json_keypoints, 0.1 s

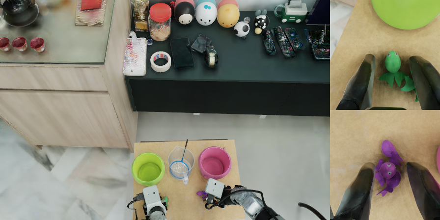R 278 -112 206, 25 59 -76, 92 -40 -1, 32. L 282 91 195, 64 16 -75, 23 -97 -2, 37. Camera 59 32 1295, 46 -1 -89, -5 -100 -2
{"right": {"points": [248.1, -183.7, 297.9, 254.1, -101.9, 206.4, 301.9, -122.9, 205.8]}, "left": {"points": [204.6, 71.6, 285.1, 288.3, 63.5, 194.8, 275.1, 119.2, 195.7]}}

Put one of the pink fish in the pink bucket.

{"right": {"points": [247.8, -182.7, 295.0, 253.7, -101.2, 203.5, 300.6, -121.5, 202.7]}, "left": {"points": [206.6, 72.2, 283.7, 291.5, 64.0, 194.6, 278.0, 120.3, 195.3]}}
